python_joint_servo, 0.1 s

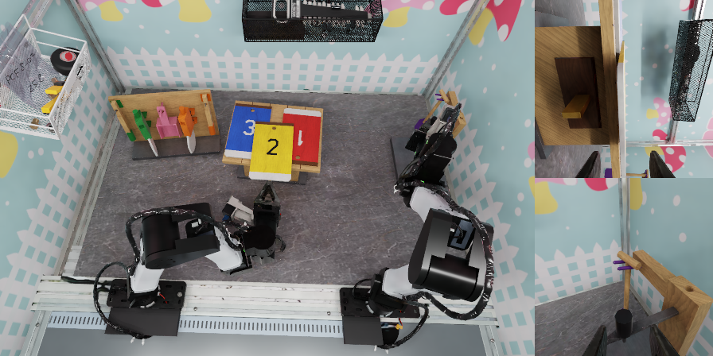R joints -16 83 38 38 7 2, 422 -445 230, 91 -39 -12, -40 -92 0, 33. L joints -73 116 38 79 -71 -89, 261 -9 139, 100 -4 0, 0 -1 100, 37. Camera -139 -19 922, 48 2 -87, 4 -100 0
right.servo_j([-0.279, 1.443, 0.669, 0.661, 0.127, 0.030])
right.gripper.move(0.033)
left.servo_j([-1.280, 2.018, 0.661, 1.377, -1.233, -1.549])
left.gripper.move(0.037)

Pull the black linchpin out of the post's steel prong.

right.servo_j([-0.290, 1.507, 0.714, 0.696, 0.101, 0.031])
left.servo_j([-1.280, 2.018, 0.661, 1.375, -1.233, -1.549])
